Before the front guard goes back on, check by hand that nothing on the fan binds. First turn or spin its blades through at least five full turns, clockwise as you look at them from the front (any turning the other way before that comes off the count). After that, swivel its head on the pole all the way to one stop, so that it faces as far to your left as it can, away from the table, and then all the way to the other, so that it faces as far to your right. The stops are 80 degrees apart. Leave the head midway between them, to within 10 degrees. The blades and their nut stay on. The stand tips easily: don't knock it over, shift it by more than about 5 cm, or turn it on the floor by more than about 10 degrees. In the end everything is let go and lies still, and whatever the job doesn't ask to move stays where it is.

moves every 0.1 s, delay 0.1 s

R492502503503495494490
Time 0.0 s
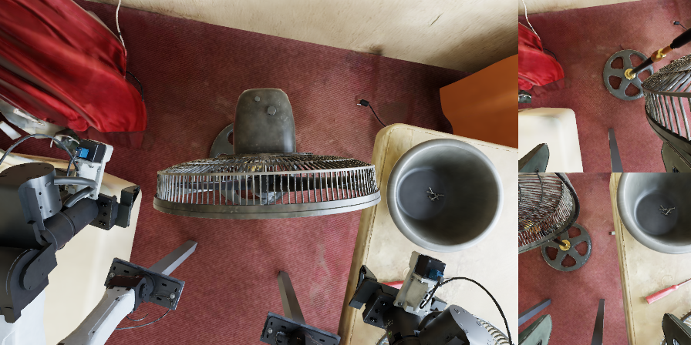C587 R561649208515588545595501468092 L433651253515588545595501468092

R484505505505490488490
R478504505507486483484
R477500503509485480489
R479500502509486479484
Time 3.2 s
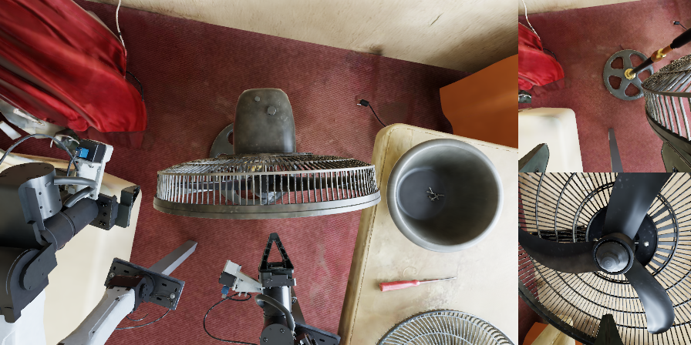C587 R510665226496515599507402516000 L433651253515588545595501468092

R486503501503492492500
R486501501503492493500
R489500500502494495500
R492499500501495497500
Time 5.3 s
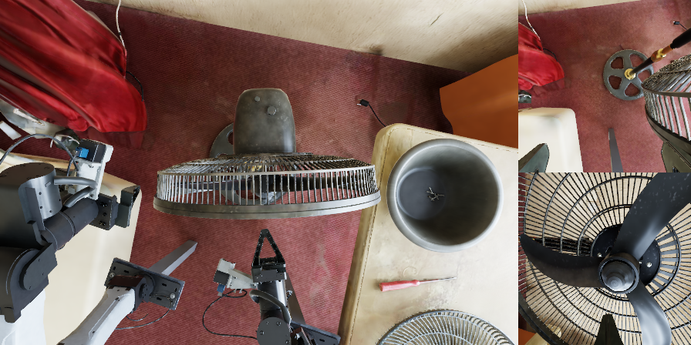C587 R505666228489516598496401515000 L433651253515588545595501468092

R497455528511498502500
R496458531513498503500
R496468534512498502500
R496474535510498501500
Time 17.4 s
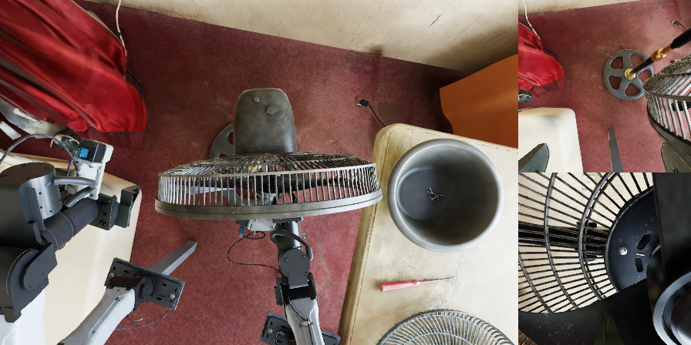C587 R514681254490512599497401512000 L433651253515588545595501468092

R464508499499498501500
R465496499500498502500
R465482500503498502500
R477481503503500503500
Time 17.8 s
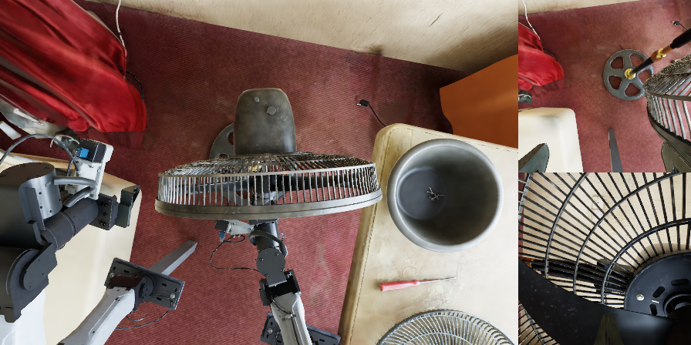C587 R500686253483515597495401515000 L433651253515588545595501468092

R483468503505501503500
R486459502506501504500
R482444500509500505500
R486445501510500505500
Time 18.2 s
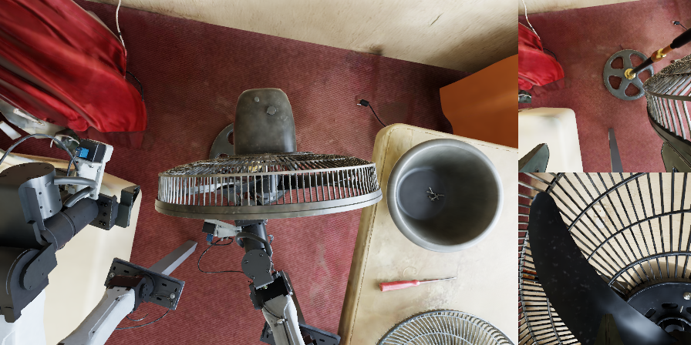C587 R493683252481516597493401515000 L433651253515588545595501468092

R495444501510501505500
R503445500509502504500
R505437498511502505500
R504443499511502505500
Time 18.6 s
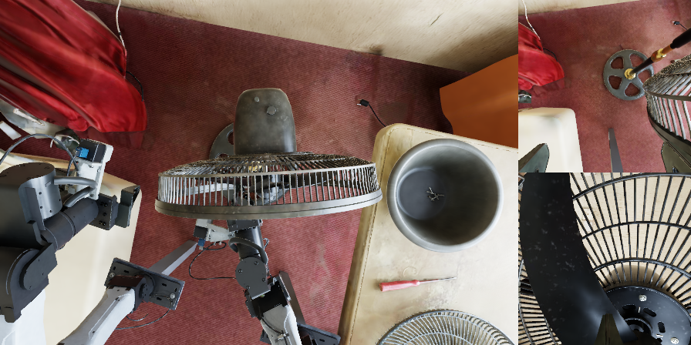C587 R491672251480511597495401510000 L433651253515588545595501468092

R514448499510503504500
R524453500508505502500
R531448499508505502500
R524451500509504503500
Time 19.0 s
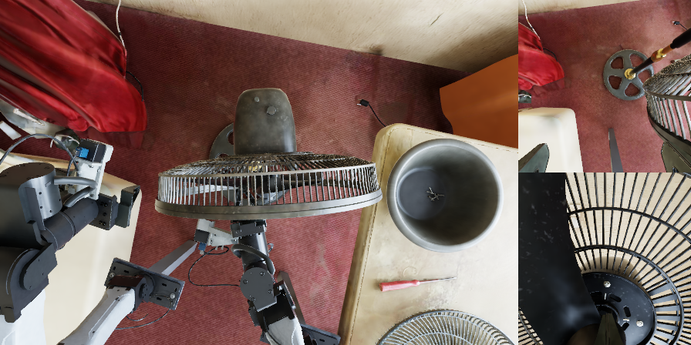C587 R495662251482506598497400506000 L433651253515588545595501468092

R528461500508504503500
R535474502506504502500
R543479502505505501500
R542493502502505501500
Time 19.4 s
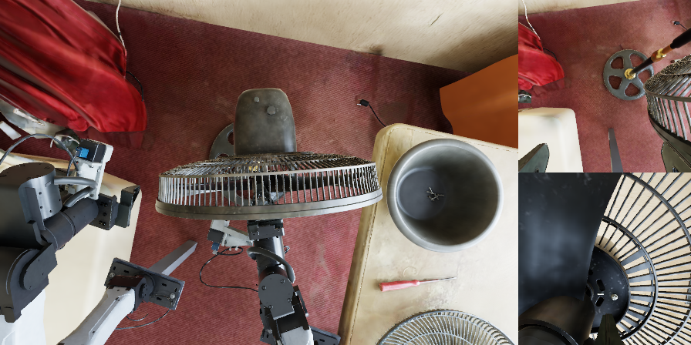C587 R505654251488501599499400501000 L433651253515588545595501468092

R534508501500503500500
R529521501498502500500
R521529502497500500500
R513537505496499500500
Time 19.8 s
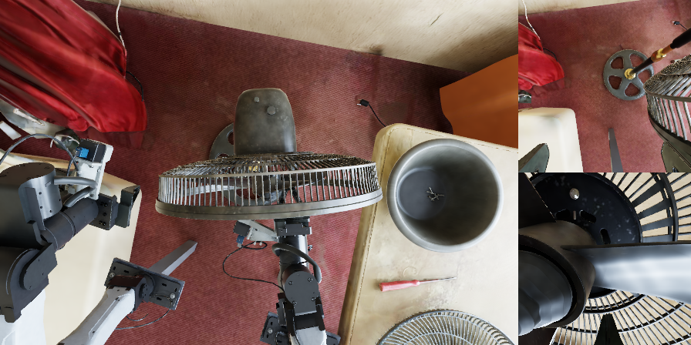C587 R518657252495501600499400501000 L433651253515588545595501468092

R507544506494499500500
R499545505493498500500
R492543505494498500500
R488541504494498500500
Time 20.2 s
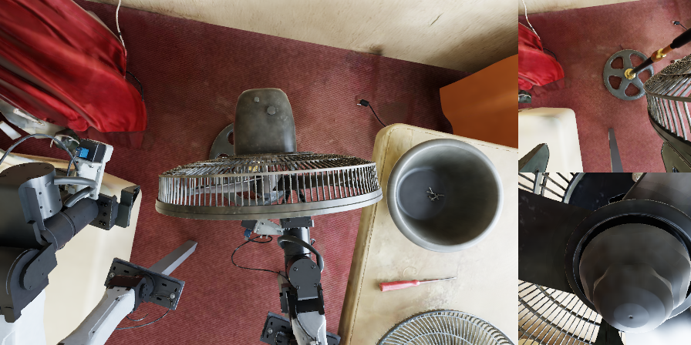C587 R520669253495506600499400506000 L433651253515588545595501468092

R478537503494497500500
R469530502496496501500
R466524501497496501500
R465513499498497501500
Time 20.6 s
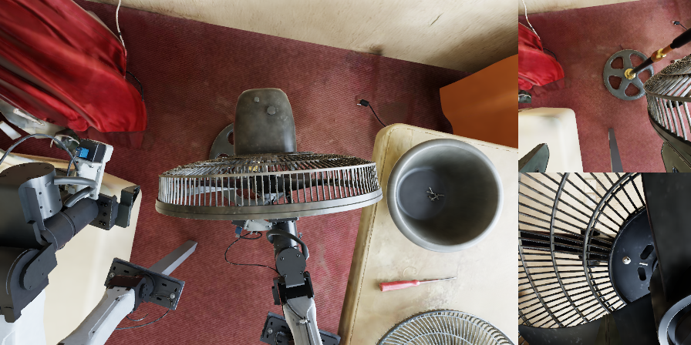C587 R512682255488512599497401512000 L433651253515588545595501468092

R464501498500498501500
R462489499502498502500
R477488502502500503500
R482475504504501503500
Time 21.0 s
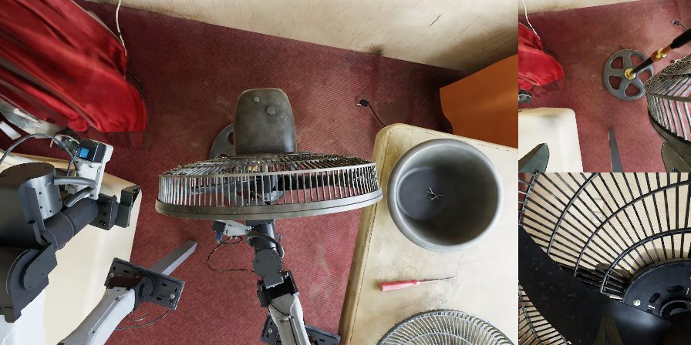C587 R499685252482515597495401514000 L433651253515588545595501468092

R484465503505501503500
R478452501507500504500
R485451502509500505500
R494445501510501505500
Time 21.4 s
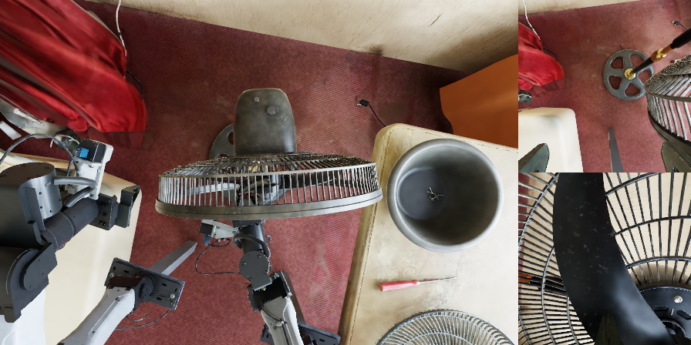C587 R492681252480515597494401514000 L433651253515588545595501468092

R501445500509502504500
R502436498511502505500
R501442499511502505500
R509446499510503504500
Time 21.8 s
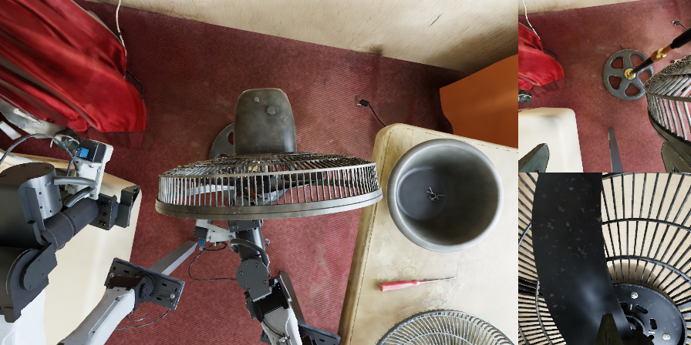C587 R491669251480509598496400508000 L433651253515588545595501468092

R518451499508503502500
R526445498509504503500
R522449499510503503500
R526458500508503503500
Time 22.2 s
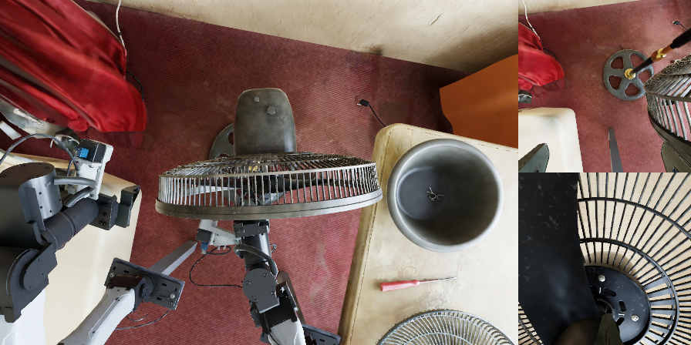C587 R496661251483506598497400506000 L433651253515588545595501468092

R533471501506504502500
R542473502505505501500
R544486502504506501500 L503501493503501499486
R539500502502504501500 L506501486505501498486
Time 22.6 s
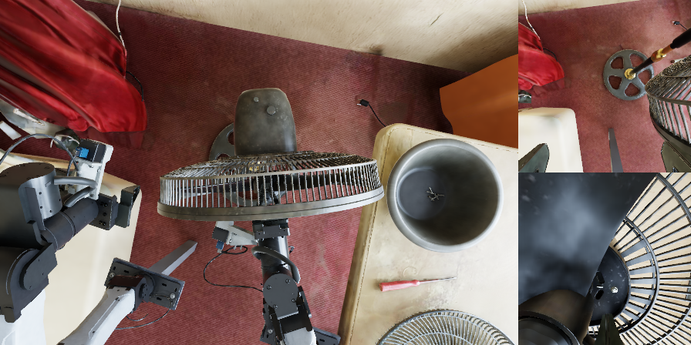C587 R508654251490502599499400502000 L433651253515588545595501468089

R532512502500502500500 L508501478507502497493
R523525502498501500500 L512498474510502495477
R515532504497500500500 L515499473511502494478
R510542505494499500500 L517501472510502493490
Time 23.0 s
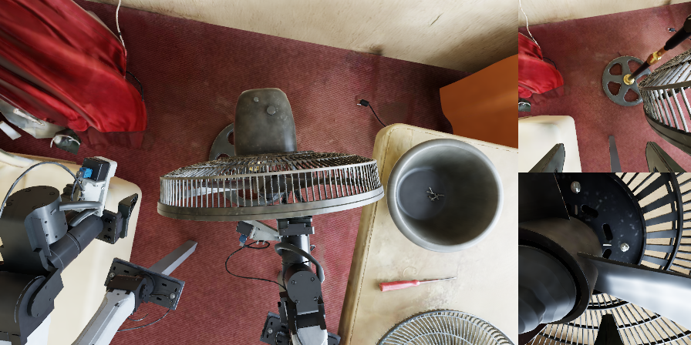C587 R519658252495501600499400501000 L435651247518583552594502465062

R508543495494499500500 L518502475511502493474
R505538484495499500500 L518502478511501493474
R503535477496499501500 L518503479511500493488
R503521483 L509504486507498495500
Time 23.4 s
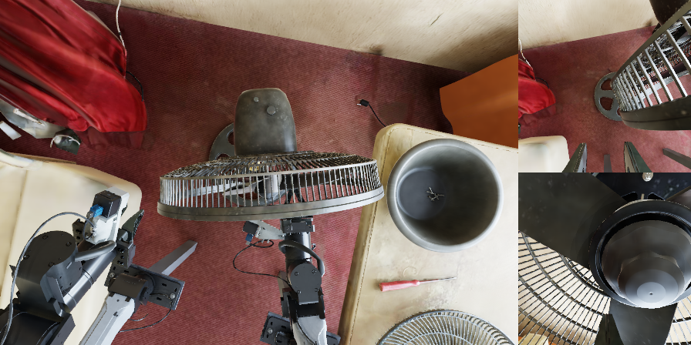C587 R521673249495509599498400509000 L443651239529573562591500458031

R503502478499500501500 L510504489508497495480
R503486471499501501500 L515503491511498495480
R501477469499501501500 L520502491513498494479
R499473474500502501500 L517501494514496493488
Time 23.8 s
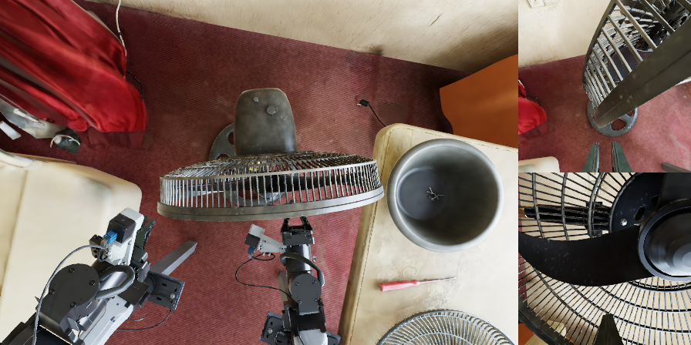C587 R522678241495516599498401516000 L451651234537562569588499453006

R495473478499502502500 L517501500516495492500
R495468480499503502500 L518501503517495492500
R494456482502504502500 L516501506517495493500
R493448484505504503500 L512503509515495495500
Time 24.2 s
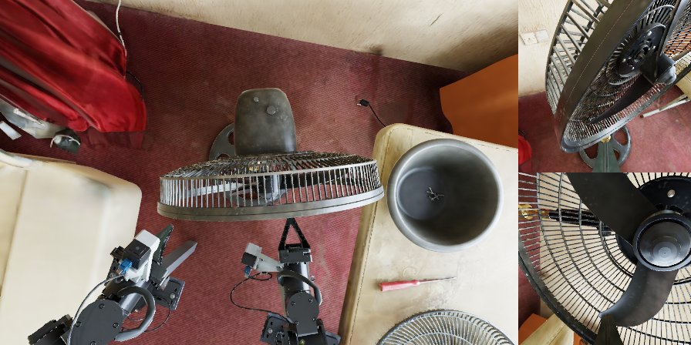C587 R520676232494526596496403525000 L462649232548542577585498448000

R496454489505504503500 L505503508511495497500
R498460492505504503500 L501504506508496499500
R499465493504504503500 L501502505506497500500
R498466493505503503500 L501503504506498501500
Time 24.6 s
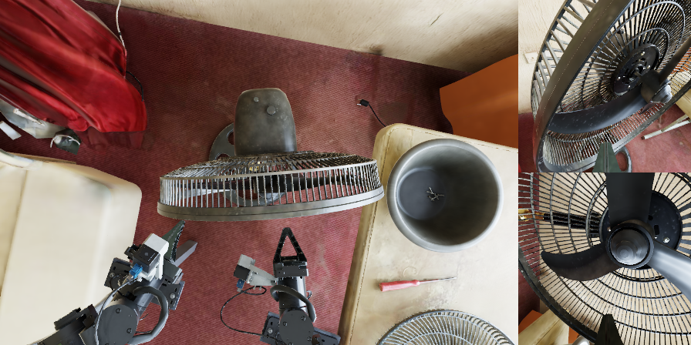C587 R517668227495527596495404526000 L466649234548529582587498450000

R499466494506503504500 L501502503505499501500
R499470494505503504500 L501503502504500502500
R499472495504503503500 L501503501504500502500
R499473495504503503500 L501503501504500501500
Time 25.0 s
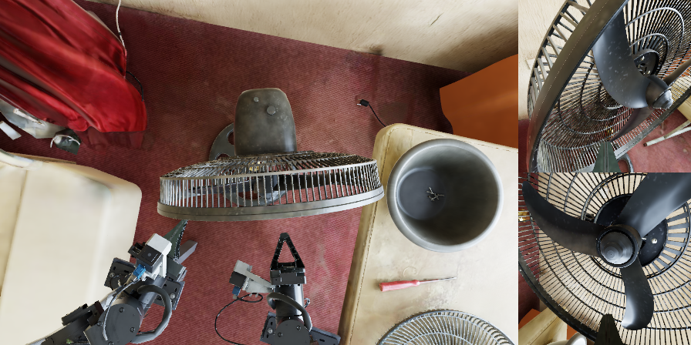C587 R515664225496527596495404526000 L467648235548525584587499450000

R500472496505503503500 L501504501503500501500
R501473495505503504500 L501503502503500501500
R501475496505503504500 L501502501503500501500
R502477497505502504500 L500503501
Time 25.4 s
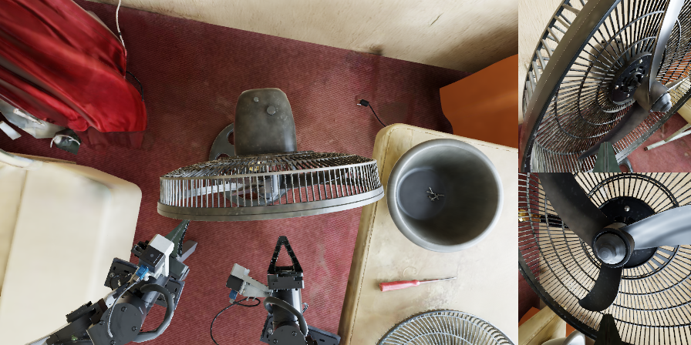C587 R514661224497527596495404526000 L469648235549522584586499450000

R502479499504502503500 L499504500
R502481499504502503500 L498503500
R502481499505502503500 L498503500
R502482499504501503500 L499503500
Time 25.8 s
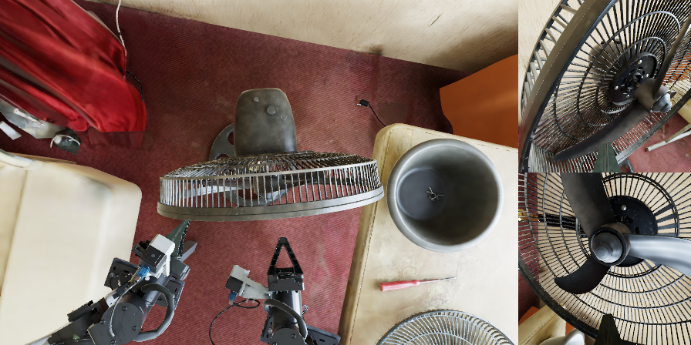C587 R514660224497526596496404526000 L469649236549522584586500450000

R501482499504501503500 L499504500
R501482499504501503500 L499503500
R501482499504501503500 L499503500
R501482499504501503500 L499503500
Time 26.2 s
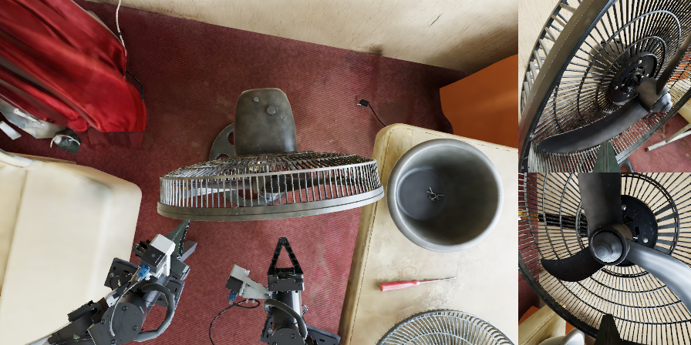C587 R514660224497526596496404526000 L469649236549522584586500449000

R501482499504501503500 L498503500
R501482499504501503500 L498502500
R501485499504501503500 L499503500
R501491499502501502500 L499503500
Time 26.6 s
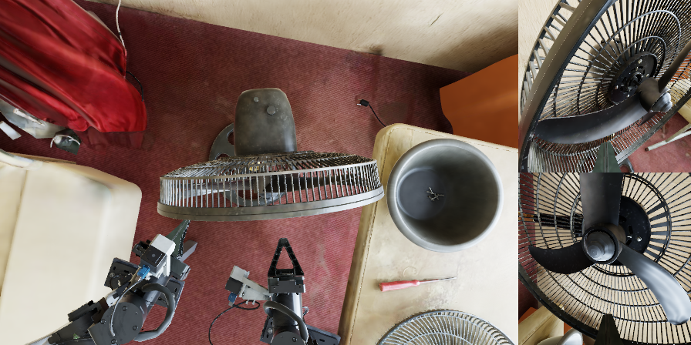C587 R515657224497524597497403524000 L469649236549522584586500449000

R501496500 L499503500
R500497500 L499502500
R500498500 L499503500
L498502500
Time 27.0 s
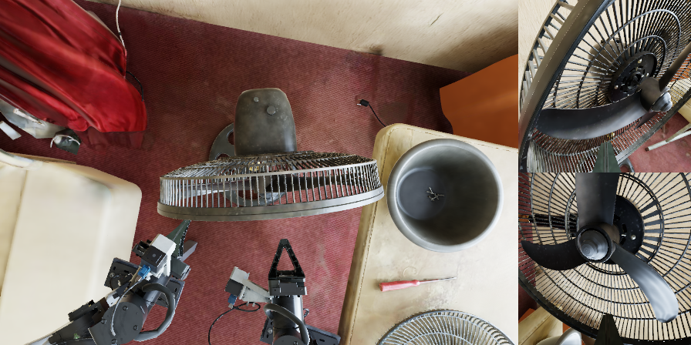C587 R515656224498523597498403523000 L469649236549522584586500449000

L499502500
hold
hold
hold
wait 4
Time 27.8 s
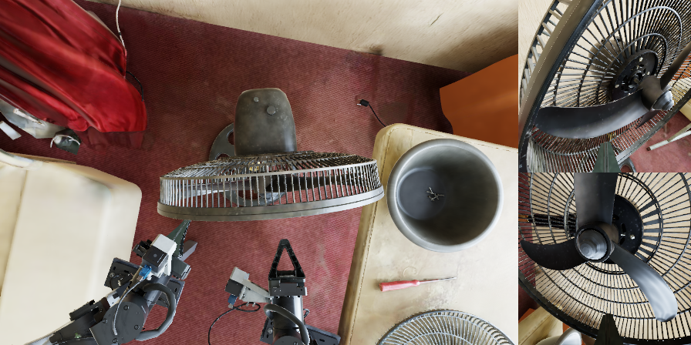C587 R515656224498523597499403523000 L469650236549522584586501450000

hold
hold
L493500506
L486499511500502500500
L484500513500504500500
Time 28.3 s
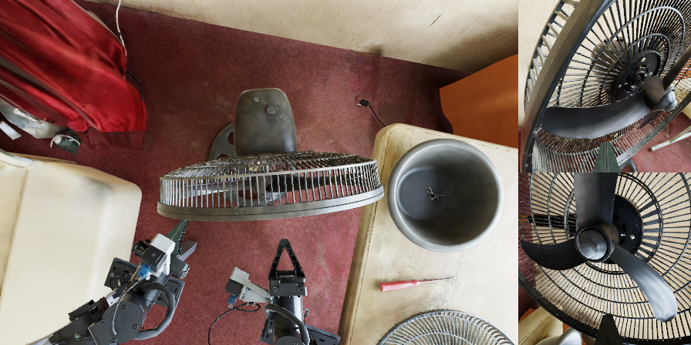C587 R515656224498523597499403523000 L467649237547522586587502452000

L489501510500509500500
L494503508500512500500
L496502507500513500500
L497502508500513500500
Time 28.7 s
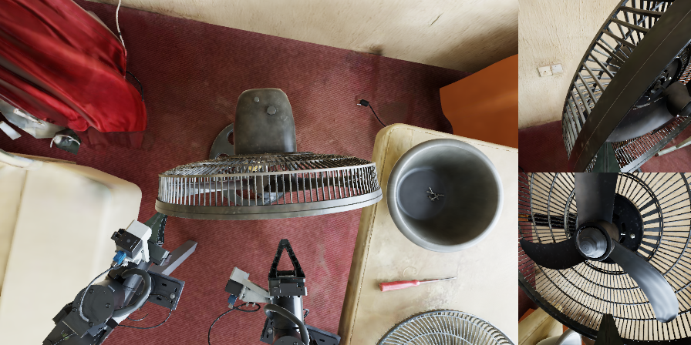C587 R515656224498523597499403523000 L458649243547520586588501452000

L498502509501514499500
L498503512501514499500
L498505514501514499500
L497506516501515499500
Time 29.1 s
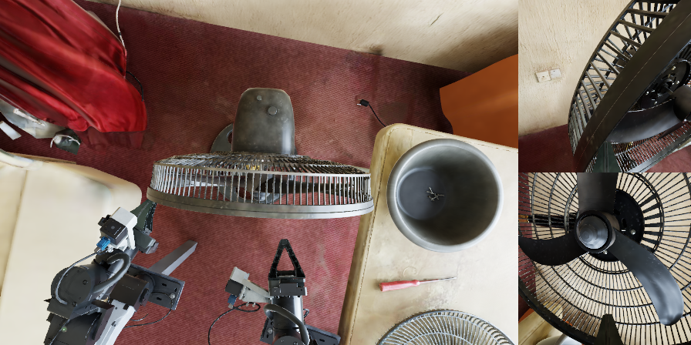C587 R515656224498523597499403523000 L454648248551517584585502448000

L497508518500516498500
L497509519500517498500
L497509519500517497500
L497508520500517497500
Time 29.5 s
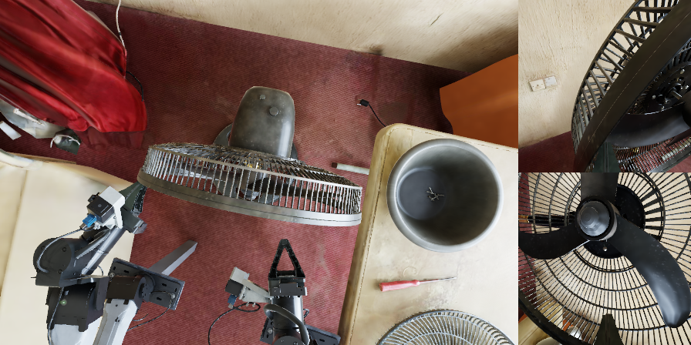C587 R515656224498523597499403523000 L450649257559513580580502440000

L497507520499516497500
L497506521499516497500
L496498522502515497500
L496492524503515497500
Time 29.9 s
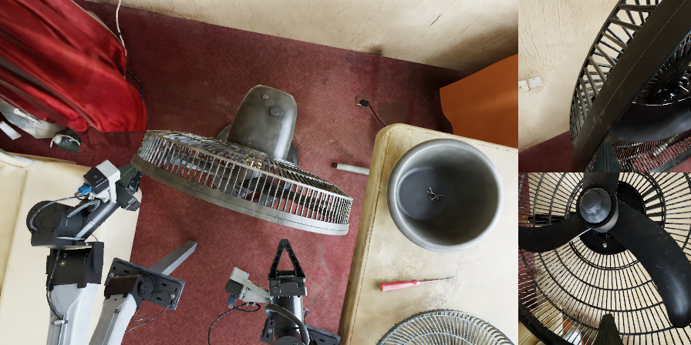C587 R515656224498523597499403523000 L447655266569513571572498431000

L496489525504514497500
L496489524504513498500
L497490521503512498500
L498489514503509498500
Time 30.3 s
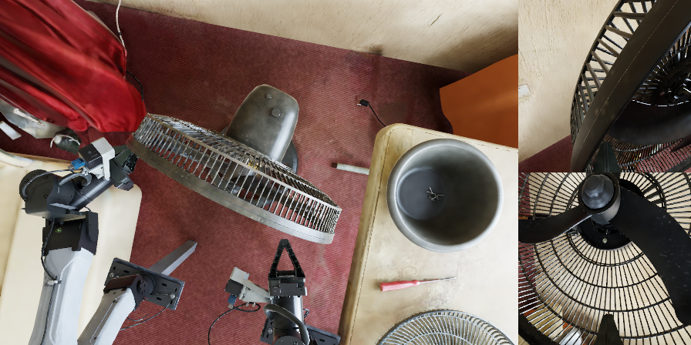C587 R515656224498523597499403523000 L446656275577510563563498423000

L498489512503508498500
L497489511502507499500
L496489513502506499500
L496490509502505499500
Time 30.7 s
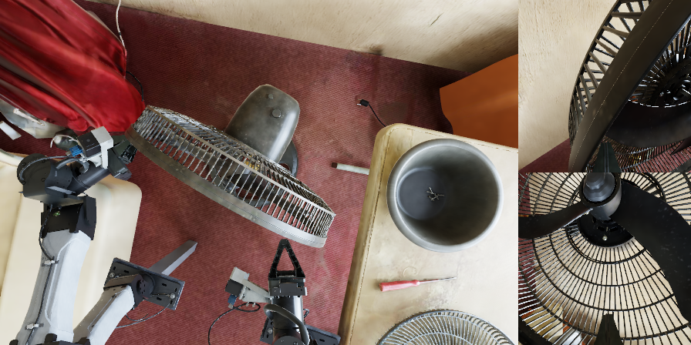C587 R515656224498523597499403523000 L447656279581508557558498418000

L496490509502504499500
L496490510502504499500
L496490512502504499500
L496491512502504499500
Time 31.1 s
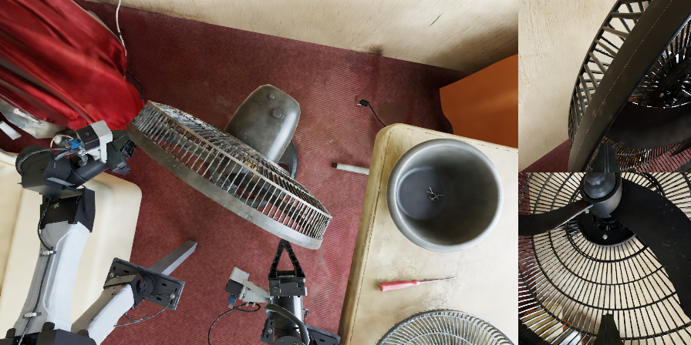C587 R515656224498523597499403523000 L447656281583508555555498416000

L496491509502504499500
L494490509
L493490509
L493490510
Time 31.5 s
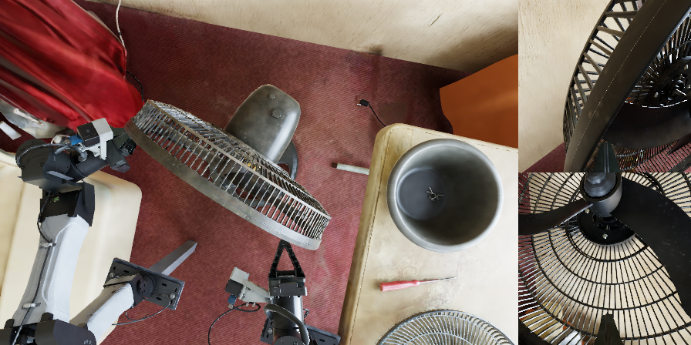C587 R515656224498523597499403523000 L448656281586507550550498413000

L493490510
L493490510
L493490510
L493490510
L493490510502497500500
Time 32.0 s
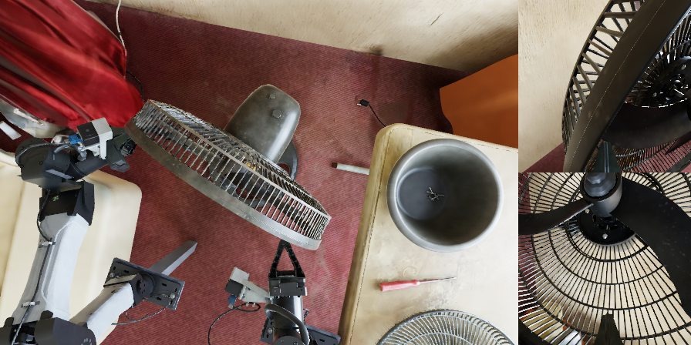C587 R515656224498523597499403523000 L448656281587506548549497413000

L493490510502496500500
L493491509502495500500
L493491509502495500500
L493491509502496500500
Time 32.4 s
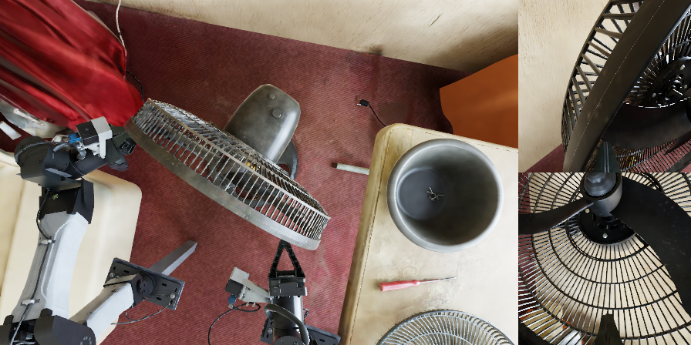C587 R515656224498523597499403523000 L448656281588506548548497412000

L493491509501495500500
L493491508501495500500
L493491508501495500500
L493491508501495500500
L493491508501495500500
L493491508501495500500
L493491508501495500500
L493491508501495500500
L494492513502497500500
L494492518502499500500
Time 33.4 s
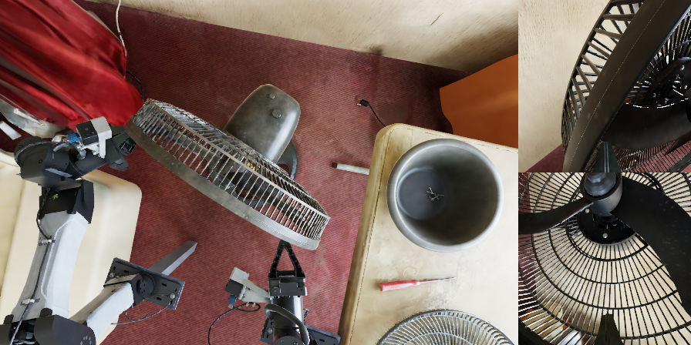C587 R515656224498523597499403523000 L448656282588506548548497412000

L494493519
L496494514501500500500
R507500502501497500500 L496495498500496500500
R515500503501495500500 L497495485500492501500
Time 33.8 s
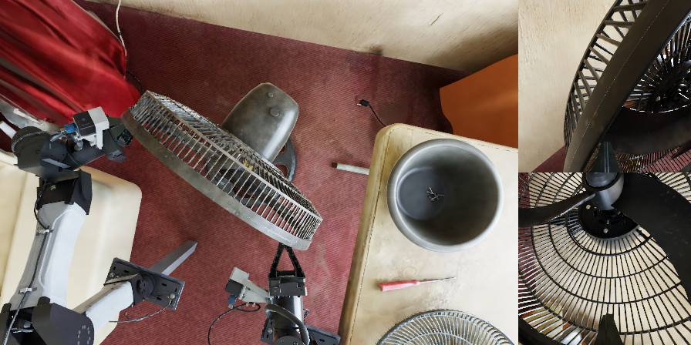C587 R515656224498523597499403523000 L447655286588505547547498412000

R518500504501492500500 L497494475499489502500
R514501503502488499500 L499496465499488502500
R511503504502485499500 L503502463498490502500
R511504504502485499500 L505508464496491501500
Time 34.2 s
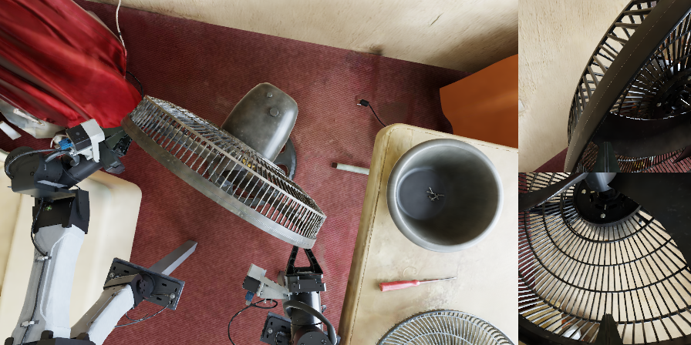C587 R524655226496522597500402522000 L445650280581506558558501419000

R510507505501484499500 L507510465495492501500
R509510506500483499500 L509510465495492502500
R512512509501483499500 L513510462496492502500
R513512511501482499500 L514510461496492502500
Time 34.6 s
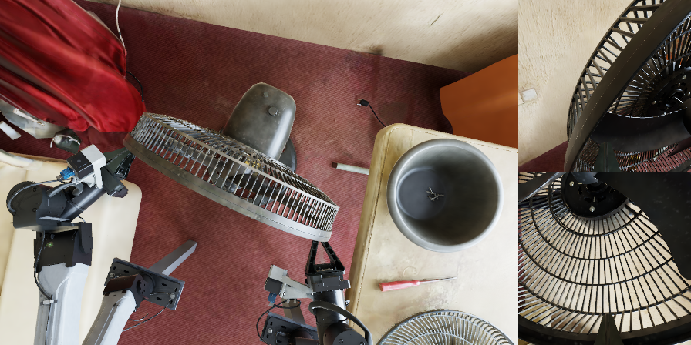C587 R531652227489518598499402518000 L445649271574509567567500426000

R515512513502482499500 L516510461495491502500
R515510513503482500500 L517511462494490502500
R514506513503483500500 L516512466494490503500
R513501512504484500500 L514513470494489503500
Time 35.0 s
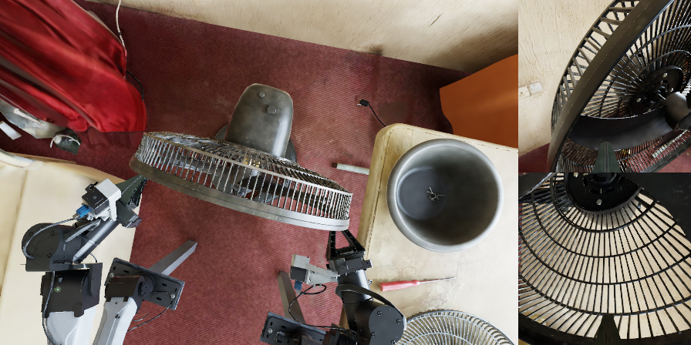C587 R541657234477517596499402517000 L452647256566513574574502433000

R511498512505485499500 L511514477494490502500
R511499512505487499500 L510514481494490502500
R510500511504488500500 L509514484494490501500
R510500510503490500500 L509513484494490501500
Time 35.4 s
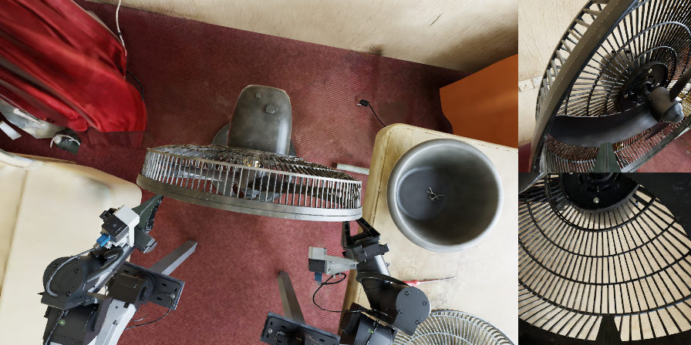C587 R547658240466513593498401513000 L458647247561517577578502438000

R510500510503491500500 L507510486495490501500
R510500510503492500500 L506507487496490501500
R511501511503493500500 L505504488498491500500
R511501511503493500500 L506500487499491500500
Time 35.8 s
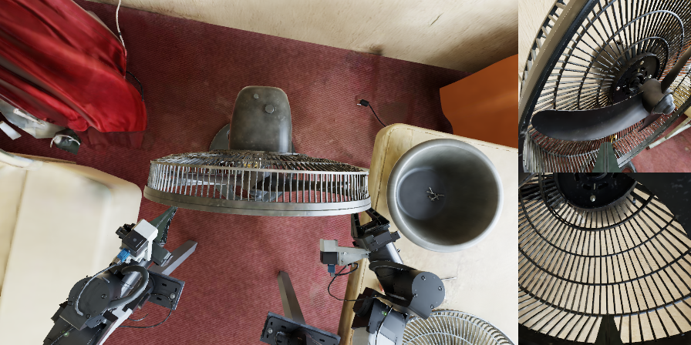C587 R550658245459510591499401511000 L463649241556521580581502442000

R512502512502493500500 L507501487498491500500
R512502513502493501500 L508501486498492499500
R514502517502493501500 L511504486498492500500
R515503519502492501500 L515507485497492501500
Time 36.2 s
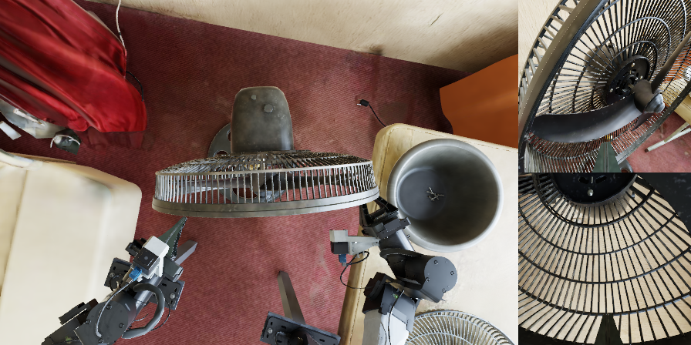C587 R554658251454508588498400508000 L468647235553520582584501445000

R517504524502491502500 L520508483497493501500
R517505528502491502500 L523508483498493501500
R516506531501490503500 L525508483499493500500
R514506531500490503500 L528508484499493499500
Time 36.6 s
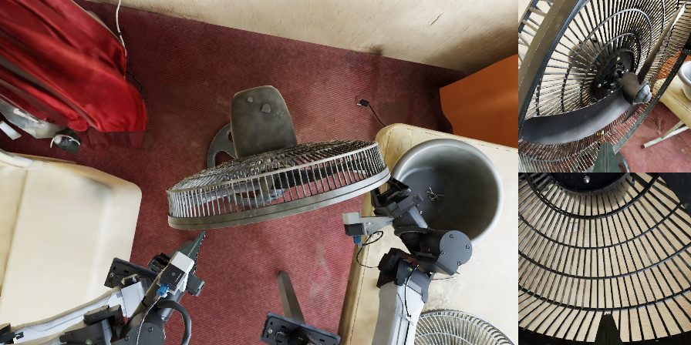C587 R559658261447505585498400504000 L477649228551523583585503447000

R511506533500490502500 L529507485500493498500
R510507534500490502500 L531506487500492497500
R505509535500489502500 L532508488500492498500
R502511536499489503500 L532505490500492497500
